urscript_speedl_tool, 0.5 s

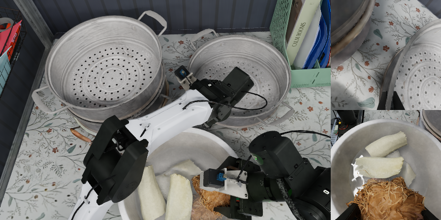R 50 644 150, -71 70 11, 10 -6 99, 71. L 19 725 439, -24 74 63, 79 -23 57, 9. Camera 793, -9 87 49, 99 10 0

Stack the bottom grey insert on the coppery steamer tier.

speedl(in_tool([0.048, -0.110, 0.069, 0.15, 0.00, 0.10]), a=5) # right
rq_move(153) # right
speedl(in_tool([0.000, 0.000, 0.000, 0.00, 0.00, 0.00]), a=5) # left
rq_move(255) # left
